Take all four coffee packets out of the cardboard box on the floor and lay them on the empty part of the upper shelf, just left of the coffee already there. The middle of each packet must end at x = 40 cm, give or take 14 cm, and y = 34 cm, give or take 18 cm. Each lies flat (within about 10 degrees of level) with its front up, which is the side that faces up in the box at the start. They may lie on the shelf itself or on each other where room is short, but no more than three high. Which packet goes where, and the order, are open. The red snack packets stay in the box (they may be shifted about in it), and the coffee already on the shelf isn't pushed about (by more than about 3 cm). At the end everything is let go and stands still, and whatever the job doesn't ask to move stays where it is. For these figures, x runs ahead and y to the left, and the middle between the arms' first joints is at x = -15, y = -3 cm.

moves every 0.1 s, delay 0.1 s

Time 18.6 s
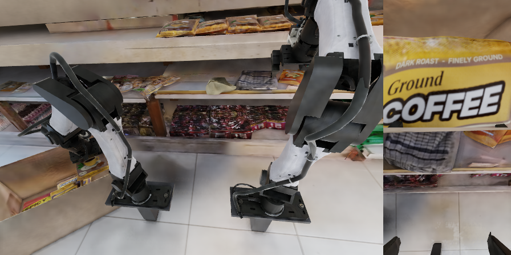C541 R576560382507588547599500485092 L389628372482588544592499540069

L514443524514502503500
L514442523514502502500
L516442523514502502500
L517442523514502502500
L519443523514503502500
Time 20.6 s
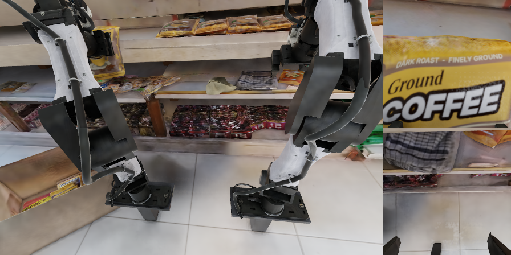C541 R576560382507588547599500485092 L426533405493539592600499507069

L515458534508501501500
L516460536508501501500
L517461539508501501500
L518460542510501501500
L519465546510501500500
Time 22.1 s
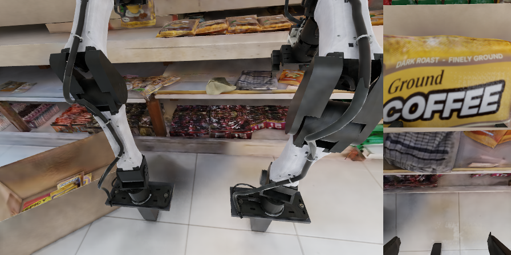C541 R576560382507588547599500485092 L455504446513516598599502487069

L501537529488497500500
L500541524487496501500
L501539522488496501500
L500528518492497501500
L499524520493497501500
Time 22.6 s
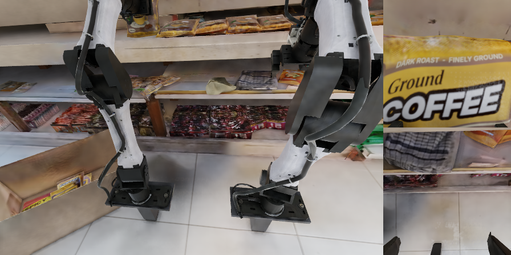C541 R576560382507588547599500485092 L456516452512532594599500487069

L500522522495497501500
L500522522495497501500
L500524522495497502500
L500522521496497502500
L500519519497497502500
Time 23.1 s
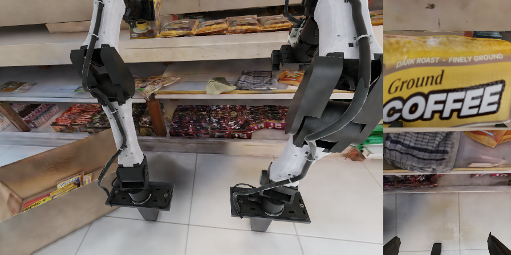C541 R576560382507588547599500485092 L456522456512538592599500487069

L500517518497498501500
L500517518497498501500
L500520518496498501500
L500523518496498501500
L500524519495498502500
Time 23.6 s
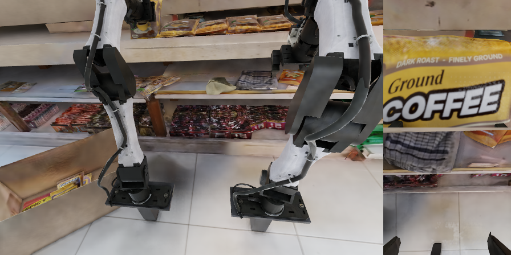C541 R576560382507588547599500485092 L456523457511538592599500488069

L501524519495498502500
L501523518496498501500
L501522517496498501500
L501521516496498501500
L500521516496498501500
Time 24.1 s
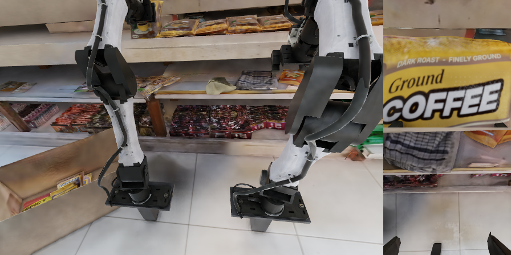C541 R576560382507588547599500485092 L456524458511539591599500488069

L501520516497498501500
L500519514497498501500
L500518511496498501500
L499515507496499501500
L499513504497499501500
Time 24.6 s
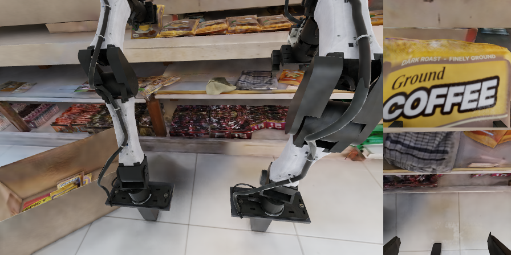C541 R576560382507588547599500485092 L457526461510539591599501489069

L498510502
L497509500
L497507499
L497507499
L497506499
L498506499
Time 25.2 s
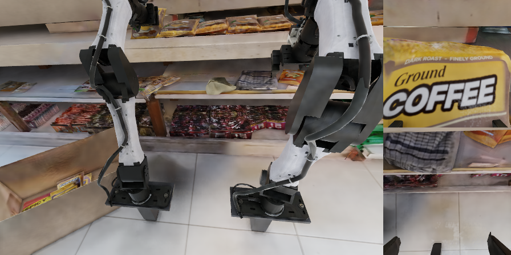C541 R576560382507588547599500485092 L457527462510540591599501489069

L497505499
L497505499
L497505498
L497505499
L498505499
L497505498
L497505498
L497505498
L497508498
L497511498
L497511497
L497508494
L497506495498499500522
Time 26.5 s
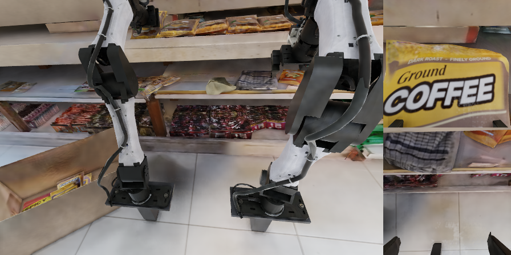C541 R576560382507588547599500485092 L457528463510538592599501489069

L497505495498499500522
L499503495498500500513
L500498494
L501492494500502500500
L502486494503502500500
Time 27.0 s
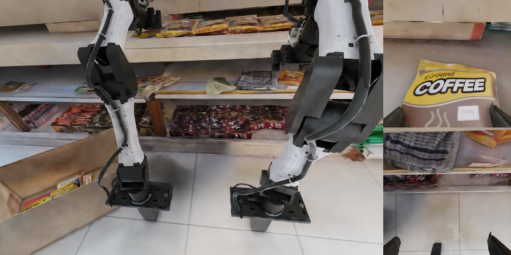C541 R576560382507588547599500485092 L456530463507540591600501492091

L502476493507502499500
L501468491510502499500
L501456483514502499500
L500444475518502498500
L497439461518502498500
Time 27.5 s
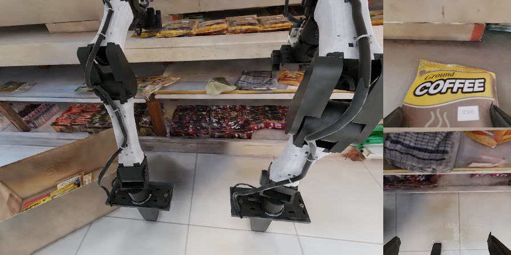C541 R576560382507588547599500485092 L456530463507538592600501492091

L494435450517502498500
L495442457514502498500
L497451467513503498500
L495465466509503498500
L489473459505503497500
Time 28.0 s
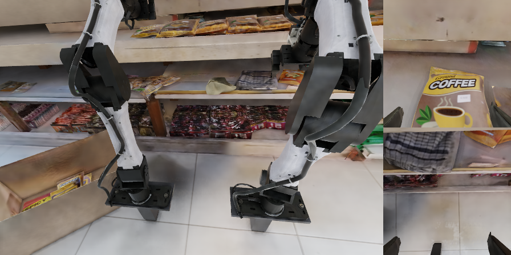C541 R576560382507588547599500485092 L453519453506529596600501493091

L489470456506502497500
L488467450506502497500
L488472448504503497500
L486478451503502497500
L487483454503502497500
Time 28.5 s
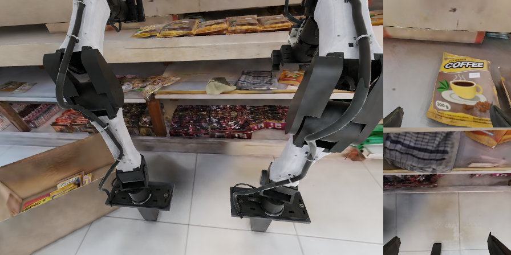C541 R576560382507588547599500485092 L444519440504533594600498497091

L488487454502502497500
L489488456502502497500
L490490456502502498500
L490493457501502499500
L492494460501502499500
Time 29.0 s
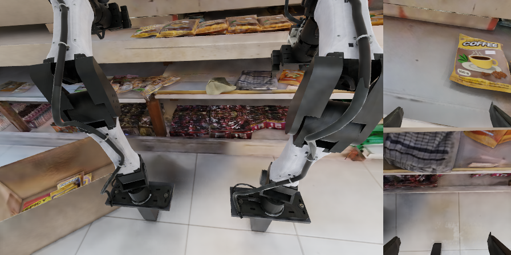C541 R576560382507588547599500485092 L434524426500541591600493503091

L492497463501502500500
L492502464500501500500
L493502467500501500500
L492504469500501500500
L492507471499501501500
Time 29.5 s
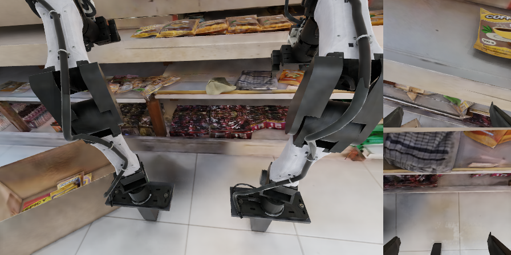C541 R576560382507588547599500485092 L425533414496551586599491510091

L493508473499501501500
L493508475499502501500
L492510475499501501500
L493509477500501502500
L493510479500501502500
